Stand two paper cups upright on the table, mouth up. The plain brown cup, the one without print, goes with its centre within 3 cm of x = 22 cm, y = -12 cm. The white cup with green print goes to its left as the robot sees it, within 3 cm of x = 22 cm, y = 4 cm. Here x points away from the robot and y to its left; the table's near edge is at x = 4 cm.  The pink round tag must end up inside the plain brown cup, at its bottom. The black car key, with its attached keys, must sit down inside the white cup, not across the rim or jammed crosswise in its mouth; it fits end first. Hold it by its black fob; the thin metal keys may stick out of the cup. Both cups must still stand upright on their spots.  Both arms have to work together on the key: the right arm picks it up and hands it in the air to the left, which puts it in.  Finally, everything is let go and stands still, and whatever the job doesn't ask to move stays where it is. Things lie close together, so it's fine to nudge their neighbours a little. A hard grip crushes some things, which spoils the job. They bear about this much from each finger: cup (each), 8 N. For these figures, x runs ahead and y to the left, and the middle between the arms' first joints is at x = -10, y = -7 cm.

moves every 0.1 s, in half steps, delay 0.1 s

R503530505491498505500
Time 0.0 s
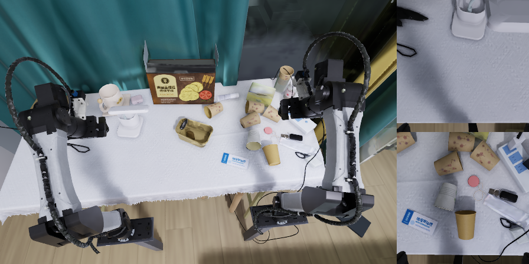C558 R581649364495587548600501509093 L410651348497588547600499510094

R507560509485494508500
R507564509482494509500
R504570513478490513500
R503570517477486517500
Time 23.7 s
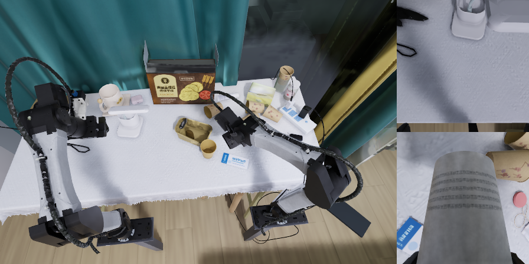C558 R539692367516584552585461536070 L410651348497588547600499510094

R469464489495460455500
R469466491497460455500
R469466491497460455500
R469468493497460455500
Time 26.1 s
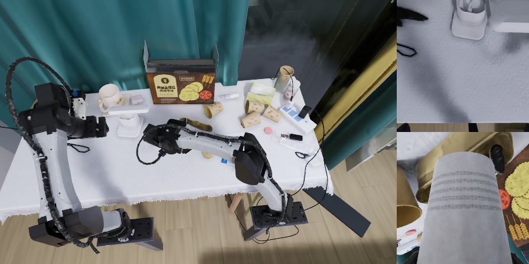C558 R487688367524569568437458565070 L410651348497588547600499510094

R454508495498454451500
R452512495498454451500
R450518494498454451500
R449526492496454451500
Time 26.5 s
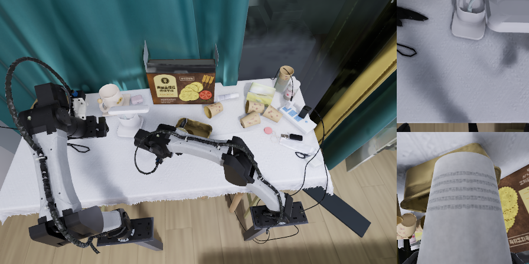C558 R478692367522567571418473550070 L410651348497588547600499510094

R451528492497456453500
R467518493500468464500
R477518492501474468500
R483514493502478474500
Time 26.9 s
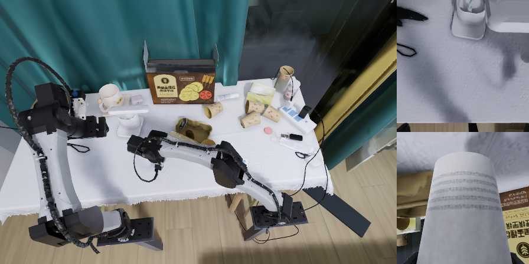C558 R471698367520566572408487537070 L410651348497588547600499510094

R483516493503480478500
R485518492503482480500
R489516492503486482500
R495518491503490482500
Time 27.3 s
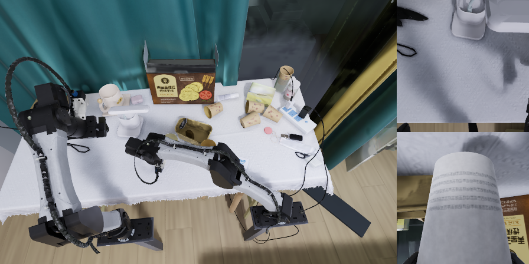C558 R468701367518566573405493529070 L410651348497588547600499510094

R501518492504494486500
R501514492504496488500
R503512492506496491500
R506514491506496491500
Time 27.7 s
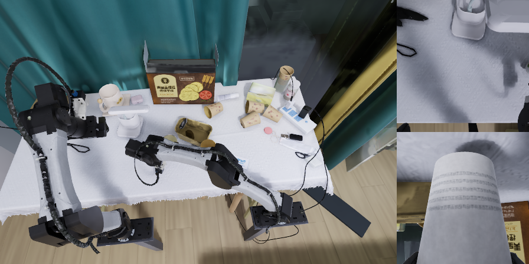C558 R467704368518566573404495527070 L410651348497588547600499510094

R507512491504496488500
R506500491504496490500
R504492490505496493500
R506492491505496493500
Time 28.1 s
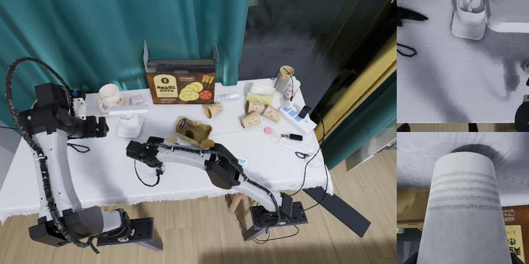C558 R467707368518566573404496527070 L410651348497588547600499510094

R506492491506498491500
R506490491503498492500
R505488495503498494500
R504490499
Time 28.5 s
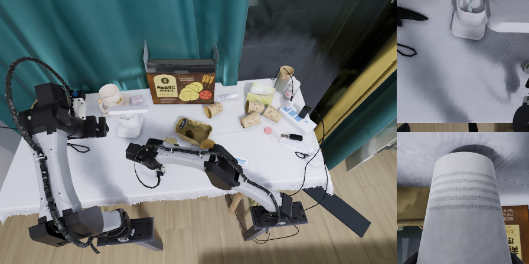C558 R467707366519564574403499525070 L410651348497588547600499510094

R504492501
R504494501
R502494500
R500494500
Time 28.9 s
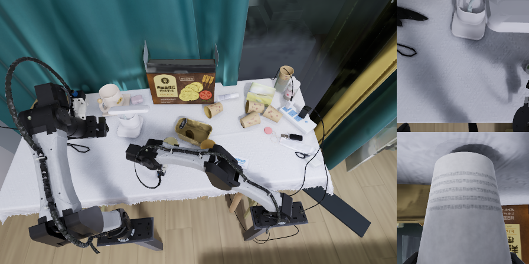C558 R467706366520563575403500525070 L410651348497588547600499510094

R500494500
R500494500
R500494502
R500496500
R500494500
R500496502
R500496502
R500496500
R496504501
R494514501
R498524502
R500532500500500500500
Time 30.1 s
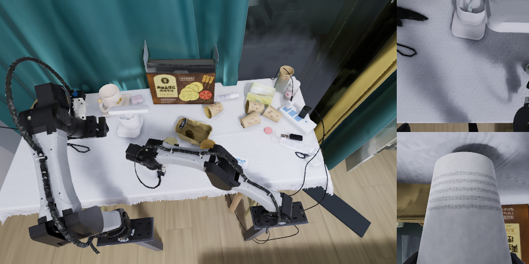C558 R467706366519563575403500525070 L410651348497588547600499510094

R502530498
R500518500
R496508501
R498506500
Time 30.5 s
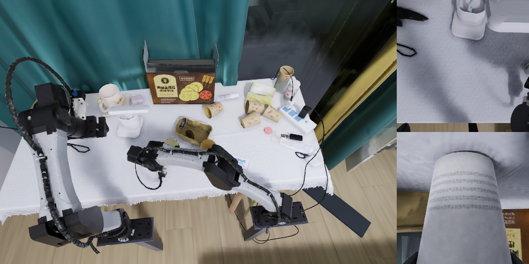C558 R468710366520563575403500525070 L410651348497588547600499510094

R498504500500500500518
R500504500500500500518
R500504500500500500511
R500504500
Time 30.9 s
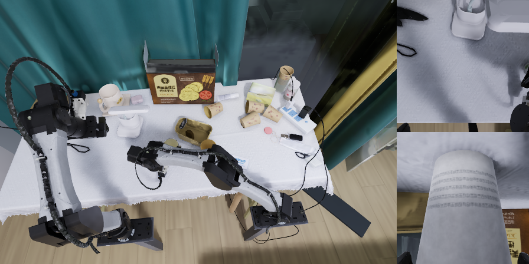C558 R468710366519563575403500525087 L410651348497588547600499510094

hold
hold
R507460497
R511416496500502500500
R528396492498514510500
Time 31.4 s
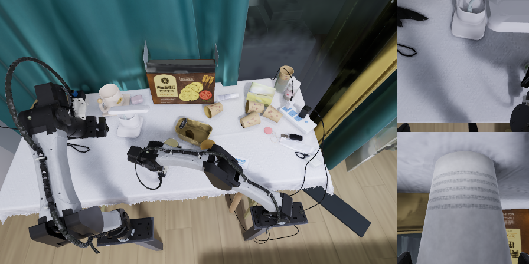C558 R468708366520563575403501525087 L410651348497588547600499510094

R540392490499526522500
R561418487498538528470
R567446486495544530470
R566468490495548534483
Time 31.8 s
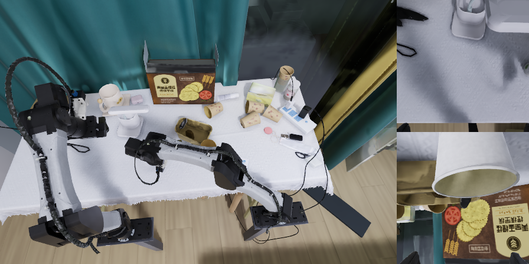C558 R473691364521564574407488536058 L410651348497588547600499510094

R568478492495550534500
R570486493495552534500
R566488494494552536500
R562490494494552536500
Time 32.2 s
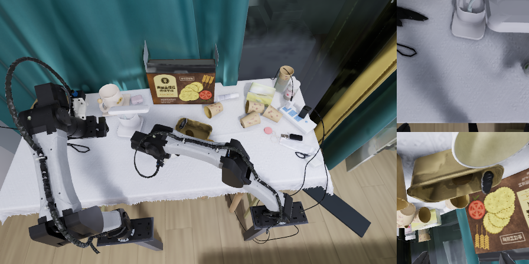C558 R482687364526568569421475555057 L410651348497588547600499510094

R559492495496552536500
R557496495496554536500
R557498495499554534500
R555500497499554534500
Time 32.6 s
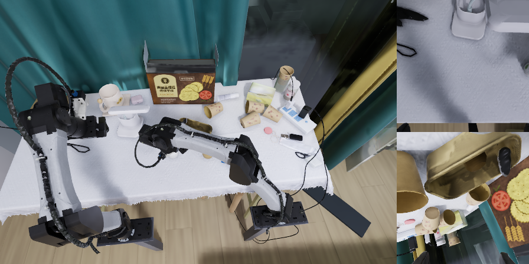C558 R490684365530571563438464570057 L410651348497588547600499510094

R555500497499554534500
R553500496499554534500
R551502498501554535500
R549504498501554535500
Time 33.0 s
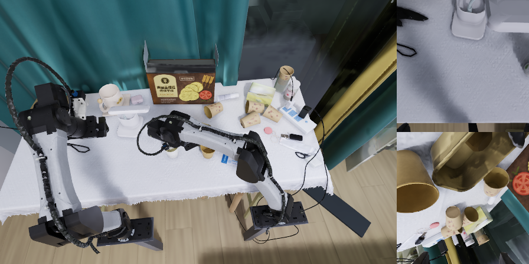C558 R499683365533576557465454582057 L410651348497588547600499510094

R547506497501556533500
R545506499501556535500
R542506501503556533500
R545508499501556533500
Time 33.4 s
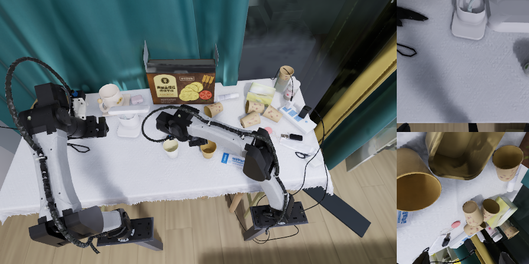C558 R507682366536579550492449586057 L410651348497588547600499510094

R540506500503556533500
R540508500503558533500
R538508502505558531500
R536510502505558531500
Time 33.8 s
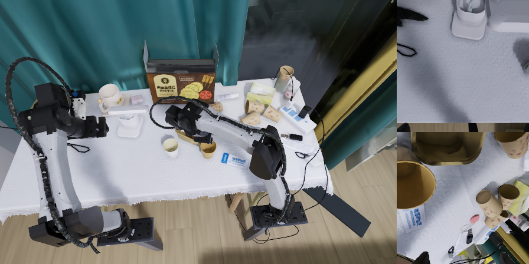C558 R513682367537582544517447583057 L410651348497588547600499510094

R536510502505558531500
R534510503505558531500
R534510505505558531500
R532510505506558529500
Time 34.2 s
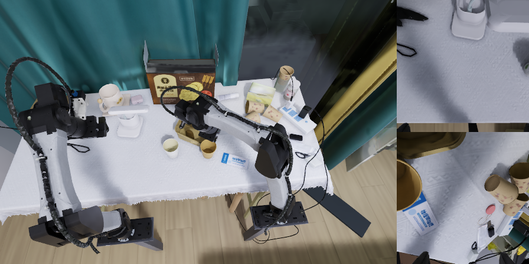C558 R521682369538585537547448572057 L410651348497588547600499510094

R532512505506558529500
R532512505508558530500
R532514505508558530500
R529512507508558528500
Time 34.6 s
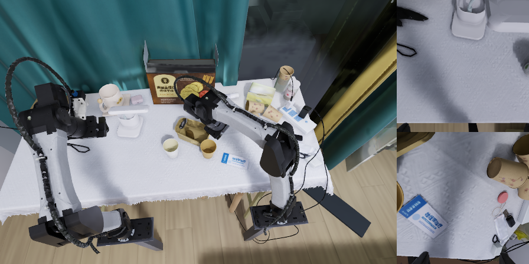C558 R527683370537587531566451557057 L410651348497588547600499510094

R527512508508560528500
R527514508508560528500
R529516509508560528500
R529514509508560526500
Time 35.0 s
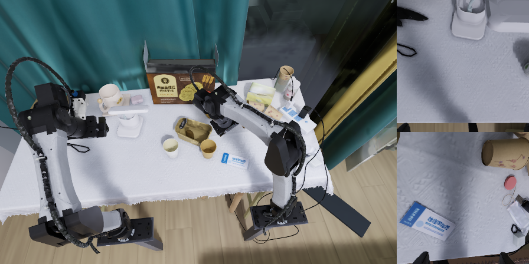C558 R533684371536590526583457535057 L410651348497588547600499510094

R527512510508560526500
R527514510508560526500
R527514510506560525500
R527514510506560523500
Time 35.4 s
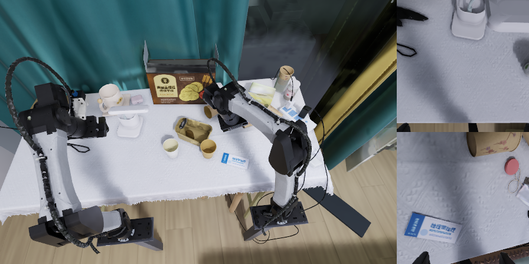C558 R540685373533592519593465506057 L410651348497588547600499510094

R526514512508560524500
R527516510508560524500
R527516510509560522500
R526514514509560522500
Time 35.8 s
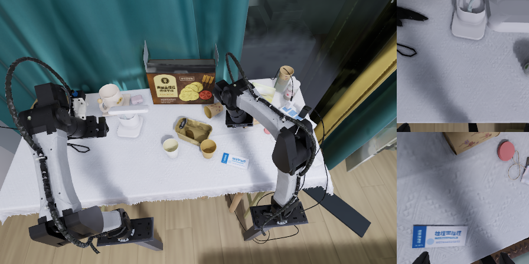C558 R546687375531594515594472482057 L410651348497588547600499510094

R526516516507560521500
R526516516507560521500
R526518514507560521500
R526520514507560521500
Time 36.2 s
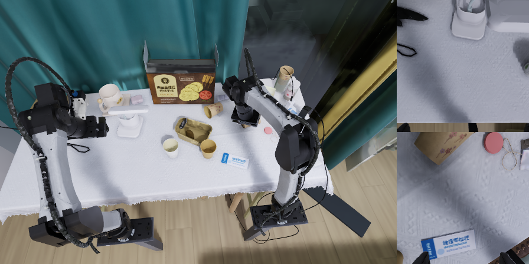C558 R552688378527596511586481453057 L410651348497588547600499510094

R526520514507560519500
R527520518507560519500
R527520518507560519500
R527522518505560519500
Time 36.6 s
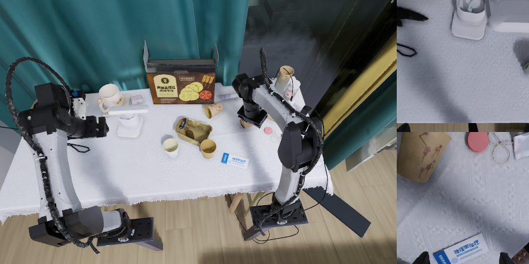C558 R559690380523597508571489431057 L410651348497588547600499510094

R527524518503560519500
R527526520503560519500
R527532522503560517500
R525536524501558516500
